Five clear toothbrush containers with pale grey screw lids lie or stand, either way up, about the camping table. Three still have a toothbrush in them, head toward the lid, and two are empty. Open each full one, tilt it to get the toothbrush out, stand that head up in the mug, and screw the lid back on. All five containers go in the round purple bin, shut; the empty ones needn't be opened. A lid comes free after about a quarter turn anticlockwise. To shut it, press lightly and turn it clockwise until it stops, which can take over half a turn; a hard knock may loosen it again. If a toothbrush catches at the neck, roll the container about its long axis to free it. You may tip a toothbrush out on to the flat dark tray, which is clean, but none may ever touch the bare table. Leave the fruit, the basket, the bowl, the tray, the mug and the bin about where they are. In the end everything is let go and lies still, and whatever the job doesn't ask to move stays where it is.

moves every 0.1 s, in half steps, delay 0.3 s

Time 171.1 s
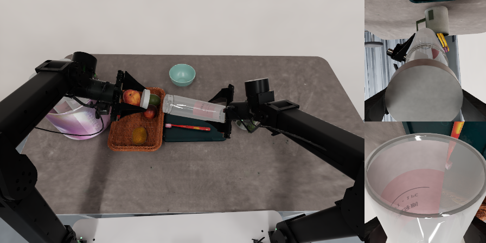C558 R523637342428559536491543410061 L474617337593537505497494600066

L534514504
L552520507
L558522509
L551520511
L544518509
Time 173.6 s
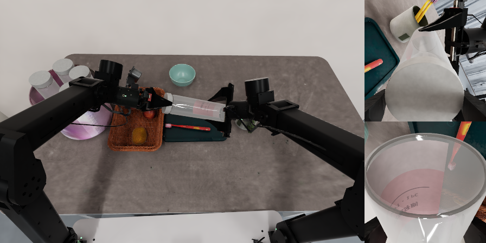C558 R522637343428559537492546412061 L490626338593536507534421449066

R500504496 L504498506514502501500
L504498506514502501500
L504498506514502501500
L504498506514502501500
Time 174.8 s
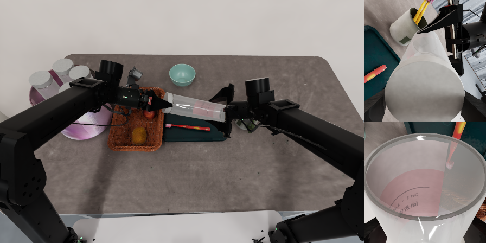C558 R523637343428559536490543410061 L490626338593536507534425444065

L500498500498500500522
R504500506 L498502498494498502514
R515498521508508492490 L496506494488498501500
R513498521508508494490 L496506496490494497500
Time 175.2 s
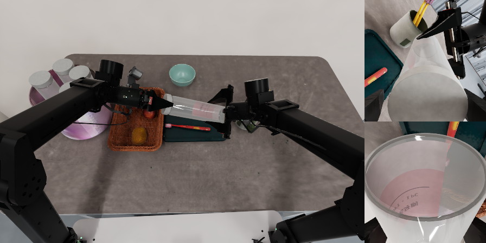C558 R520637339425558530493539408061 L491625339593535509533427440085

R509496515506506496490 L498504498494490494500
R506498508 L500498504499484488500
R504498502 L502492508503478484500
L503490510503470480500
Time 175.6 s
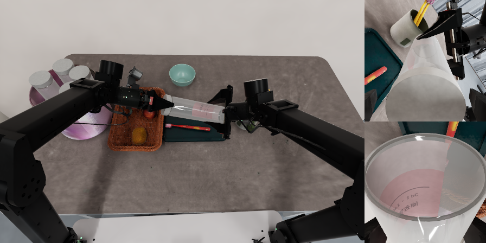C558 R522637342427559535491542410061 L490627338593535510534424444086

L505490512503466478500
L505486514506460472500
L505484516508454470500
L505480516508446466500
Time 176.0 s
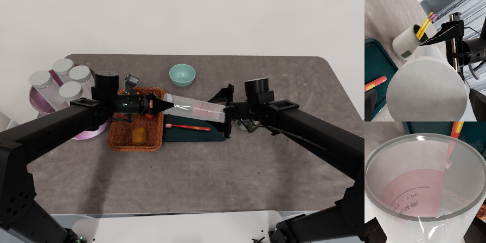C558 R522637342428559536491543410061 L491627339593525525535422449086

L503478516510442465500
L499480516510444467500
L495482516508448470500
L493488514505460478500
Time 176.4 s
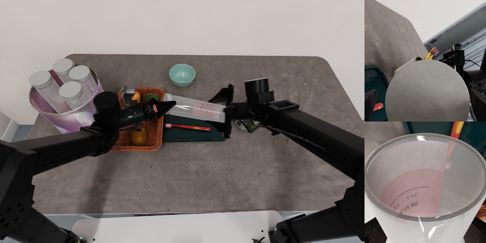C558 R522637342428559536491543410061 L493626340584507554536418456086

L493492510503472486500
L494496506500486492460
L496500502500494498460
L498504500500498500460
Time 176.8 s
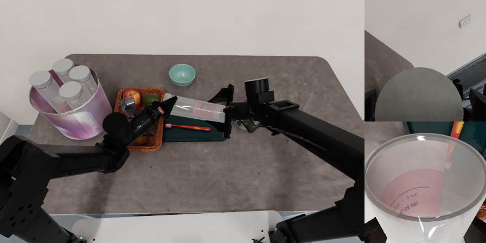C558 R522637342428559536491543410061 L493624343567494574535415461086

L500502496500500498460
L500502496500500498460
L502502498498500500460
hold
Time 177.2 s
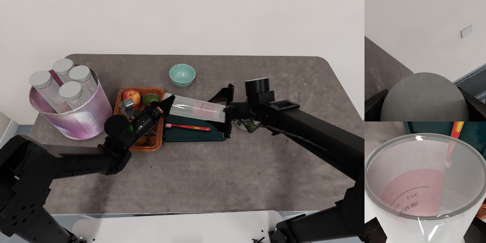C558 R522637342427559535491543410061 L492624343565493576535415462064

hold
hold
hold
R498500500500500500528
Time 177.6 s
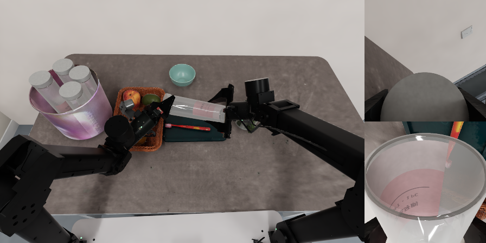C558 R522637342428559535491543410061 L492624343565493576535414462064

R500500502498500502528
R500500500500500500524
R500502500500500500507 L496496502
R515490491 L481488509502498504490
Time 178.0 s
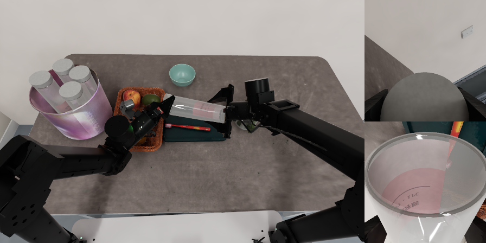C558 R522637342428559536491543410082 L493625343565495575535414463064

R529476484 L465480514501496512490
R550460473502496498500 L442462525499494522490
R558452463502492498500 L430450530498494530490
R540468466511474491500 L416434531496494536490
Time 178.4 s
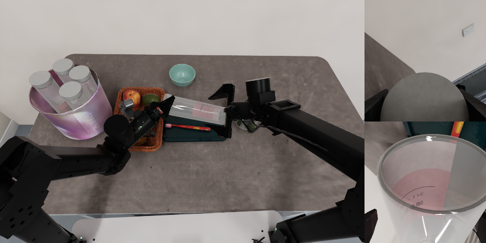C558 R525635341428559537490543410087 L490623344565496576538415463064

R516488473521458485500 L412430529494494538490
R487514483531438478500 L409424521492494538490
R475526490538428472500 L409426517492494538490
R464534494544420473500 L409426509492494538490
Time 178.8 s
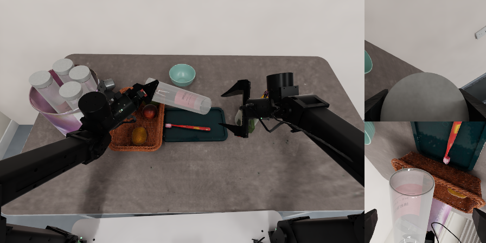C558 R532628337427560532502549413087 L474609350561508579555424466064

R462538494546418473500 L408426505492494536490
R462540496546418473500 L406426498492494536490
R464542498546418473500 L404424496492494534490
R468544500544418473500 L404426492492494534490
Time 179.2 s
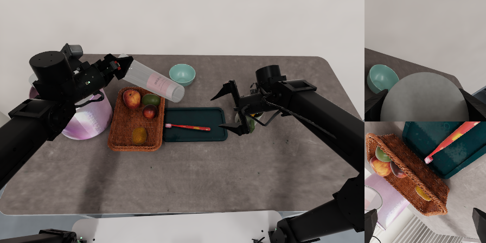C558 R526633337427567514547564439087 L457592353553523582572437471064

R470546500544418475500 L403430488492494534490
R472544500544418475460 L403432482494494534490
R472542500542416474460 L401434478494494534490
R474542502542416474460 L400442470496492534490
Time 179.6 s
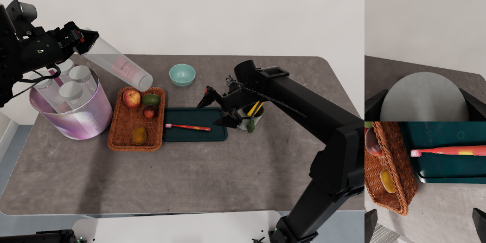C558 R519641338436577499577563488087 L437574353542534584585452477064

R476542505539416476478 L398448464498492534490
R478542507537416476490 L399466454500492534490
R479540509538416474500 L399482446502490534490
R479538511536414474500 L407510442502492532490
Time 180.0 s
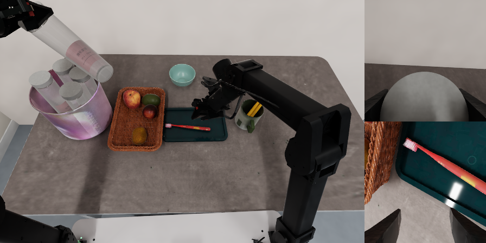C558 R513648340452587492577547544037 L417559349528541587594472483064

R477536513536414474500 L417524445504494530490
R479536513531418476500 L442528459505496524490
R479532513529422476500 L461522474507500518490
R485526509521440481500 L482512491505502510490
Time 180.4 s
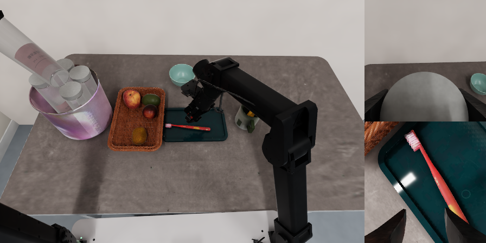C558 R508655344471595494548520586035 L399559338513545588599490490064

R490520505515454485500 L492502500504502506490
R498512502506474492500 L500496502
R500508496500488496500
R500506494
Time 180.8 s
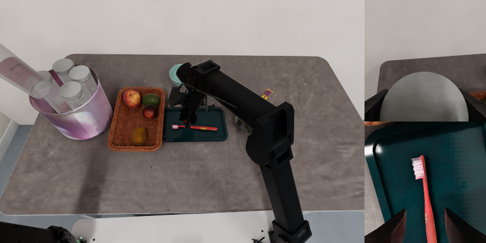C558 R505659346484599502512500599035 L393563335509544589600499491064

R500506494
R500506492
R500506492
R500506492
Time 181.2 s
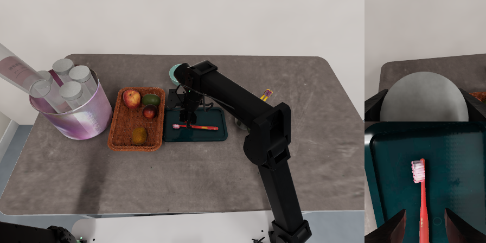C558 R505659347485599503508498600035 L393562335509544590600499491064

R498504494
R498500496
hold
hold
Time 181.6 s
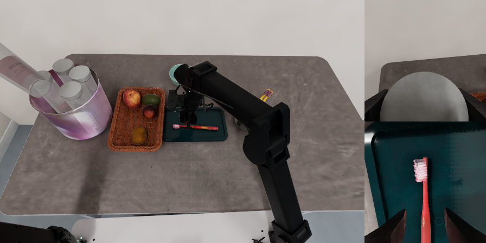C558 R505660346486599501507500600035 L394562335509543590600499490064

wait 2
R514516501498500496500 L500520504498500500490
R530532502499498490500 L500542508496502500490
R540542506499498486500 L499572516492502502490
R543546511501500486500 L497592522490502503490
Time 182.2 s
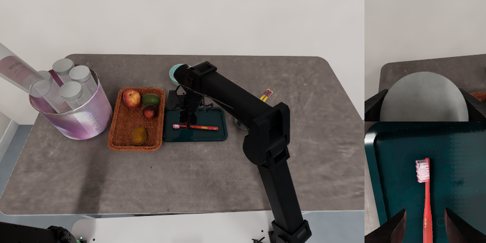C558 R505661346486599500507501600035 L394563335509544590600499490064

R527542510503500490500 L494602526488502503490
R514538507 L492604526488502505490
R504528506 L494602526490502505490
R502524506 L494602526490502505490
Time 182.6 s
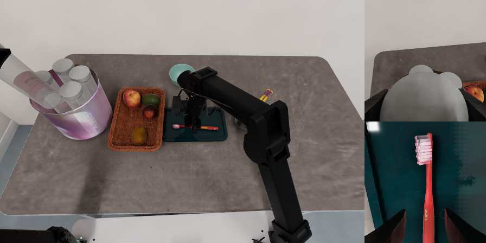C558 R512669346493600498506502600035 L394581338512550586599497488064

R502512506502500500466 L492600526490502505490
R502506504502502500466 L492600526490502505490
R502504504502500498479 L495588522490502505490
R504504504502500498491 L495572520492502506490
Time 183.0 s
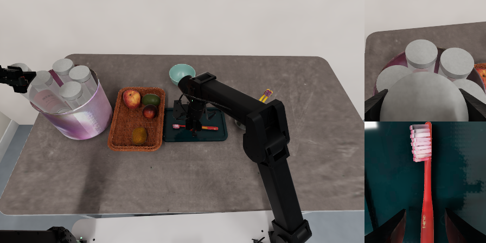C558 R512673346493600499506501600022 L394601342513557581599498486064

R504502504502500498491 L495554516494502504490
R504502504502500498491 L495544514
R504502504 L497534510496500504490
R502502504 L498526508
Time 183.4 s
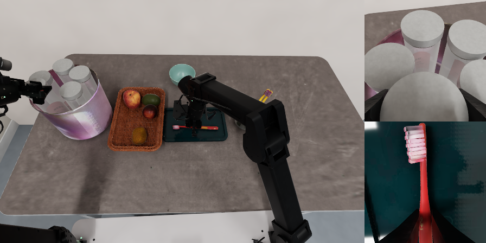C558 R512673346493600499506501600010 L393616345514562577599498484064

R502502502 L496516506498500502514
R502502502 L496508504498500502511
R502502502 L498504502500500502509
R502502502
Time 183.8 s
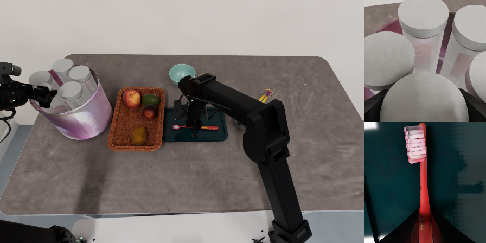C558 R512673346493600499505501600010 L393621347514564576599499483065

R502480502 L496490492
R502458502 L495478482
R506426504504508502491 L492452463
R510404505506514506491 L491436451
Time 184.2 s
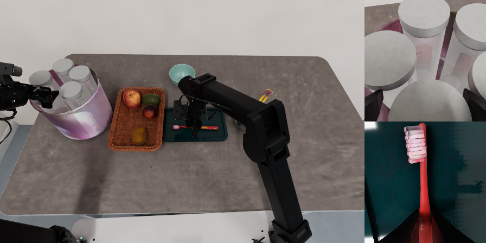C558 R512673347494600501505500600010 L393621347514564576599499483074

R523396521521532513491 L493428448
R534402536535548520491 L495430450
R541414549543558523491 L500446462494500496513
R541422554547560525491 L502460474494500496513
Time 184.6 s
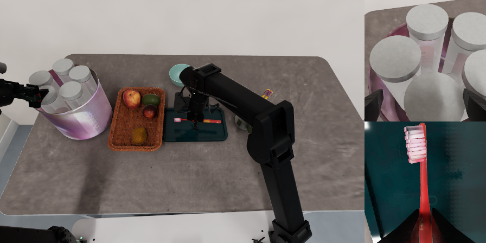C558 R514659349492599508513493599010 L390610339512563577599501484074

R543428551549560527491 L505484486496502496508
R545428549548560529491 L502498494
R549422547550560531491 L502504496
R553420545550558533491 L502504498
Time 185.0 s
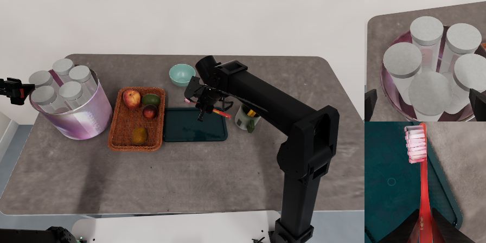C558 R523647357490592539548470583010 L390600335513563576599500484087

R560418538552558533491
R566416534552558535491
R575418526554558535491
R581420521554558537491
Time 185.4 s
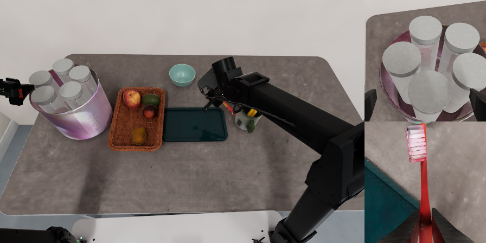C558 R534636364496574567577460549010 L390601335513563576599500483087

R592430509554556537491
R598440504554556537491
R607454492556556539491
R609464482556556541491
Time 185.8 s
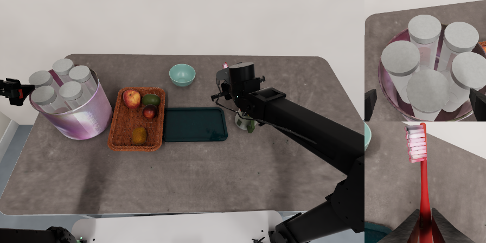C558 R550626366513552585594467506010 L390601334514564576599499483087

R602466470556552539491
R592462461554548539491
R568464464546536531491
R550468473537528524491
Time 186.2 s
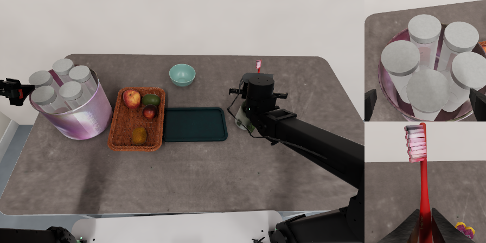C558 R570624363536530588593490466010 L390601334514564576599499483087

R521476487523514515491
R508480494512506509491
R500484500508500504491
R498486500506498504491
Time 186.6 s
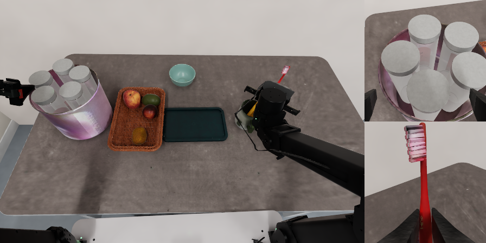C558 R580621358550518585585511448010 L390601334514564576599499483087

R498488500
R498488500
R498492502
R498494502
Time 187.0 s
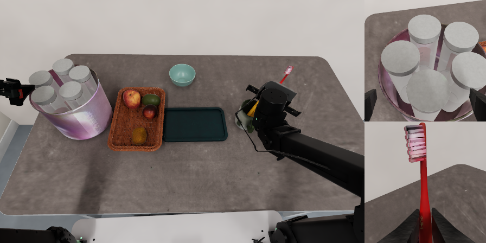C558 R580620357550517585584513448010 L390601334514564576599499483087

hold
hold
hold
hold
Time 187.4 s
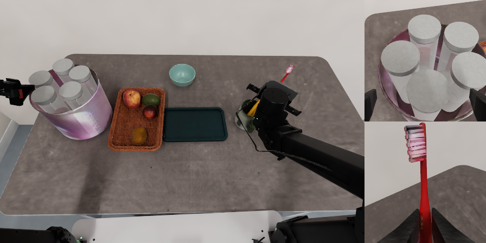C558 R580619357549516586585515449010 L390601334514564576599499483087

R496518496
R494536492
R487562487
R485576485
R485576483
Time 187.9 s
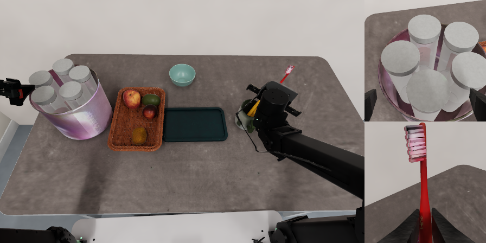C558 R580622357549517586585514449010 L390601334514564576599499483087

R487566483
R489548487
R491540489
R494530492
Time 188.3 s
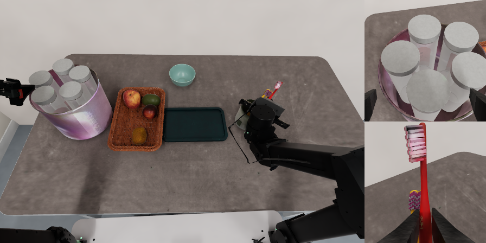C558 R577637354548517586585513449010 L390601334514564576599499483087

R494526492
R496514496502502500519
R498504496502502500519
R502500498500502500515
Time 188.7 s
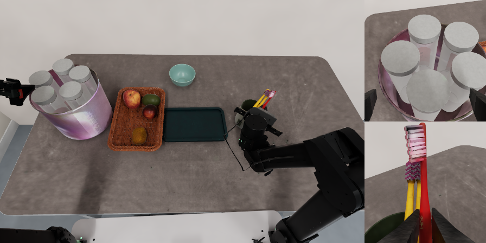C558 R575644352549516586585514449010 L390601334514564576599499483087

R502502496
R489500477
R479498457
R464490434
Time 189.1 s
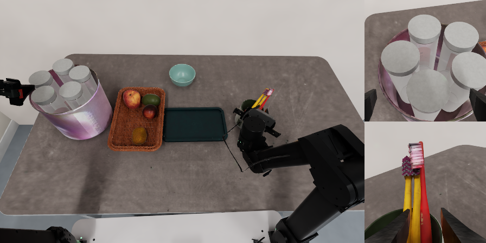C558 R575644352549516586585515449028 L390601334514564576599499483087

R459484419
R472472438500504498540
R486462463498504498540
R499476484498504498540
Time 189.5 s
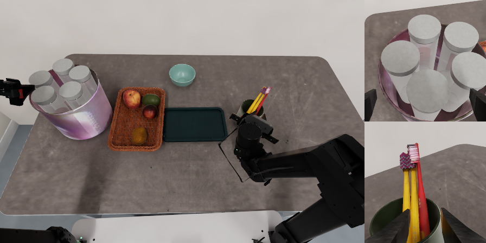C558 R568642342548516586585515450028 L390601334514564576599499483087

R500496492496502498529
R502508494496500498517
R500504496498500498506
hold
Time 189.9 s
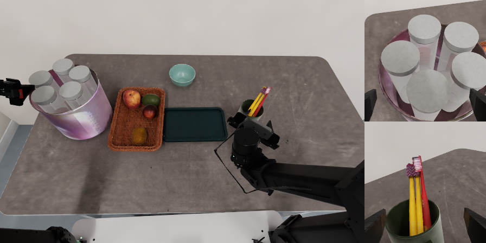C558 R566637337549515586584515449082 L390601334514564576599499483087

hold
hold
hold
hold
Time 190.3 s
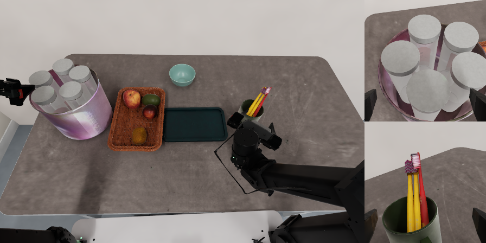C558 R566637337549516586585515449087 L390601334514564576599499483087

hold
hold
hold
hold
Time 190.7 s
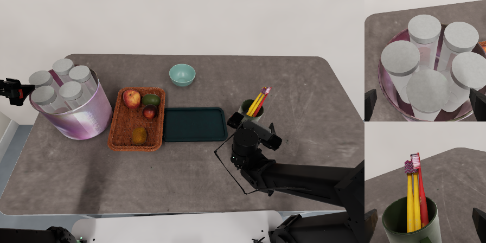C558 R566637337549516586584515448087 L390601334514564576599499483087

hold
hold
hold
hold
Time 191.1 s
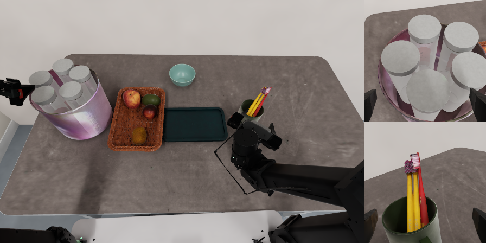C558 R566637337549516586585514448087 L390601334514564576599499483087

hold
hold
hold
hold
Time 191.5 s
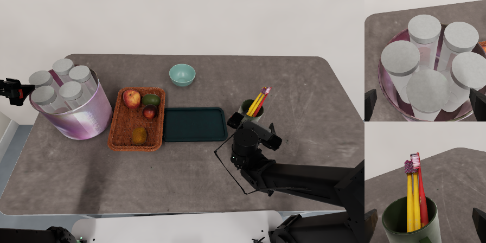C558 R566637337549516586585514448087 L390601334514564576599499483087

done
